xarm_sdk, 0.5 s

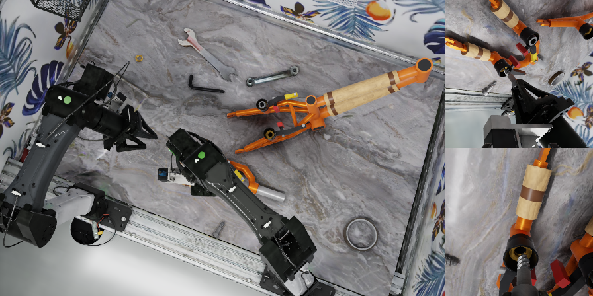R 171 30 117, 0 1 -100, 95 32 0, 20. L 197 190 229, 8 -69 -72, 66 -51 55, 39. Camera 15 -73 1181, 23 8 -97, 35 -94 0
right.set_servo_cartesian([171.3, 29.7, 117.3, 179.7, -0.3, 108.9])
right.set_gripper_position(179)
left.set_servo_cartesian([197.2, 189.8, 229.3, 142.6, 24.5, 35.1])
left.set_gripper_position(351)

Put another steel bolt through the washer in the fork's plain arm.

right.set_servo_cartesian([170.1, 27.2, 110.7, 180.5, 0.5, 108.9])
right.set_gripper_position(0)
left.set_servo_cartesian([197.3, 189.8, 229.5, 142.5, 24.4, 35.1])
left.set_gripper_position(358)
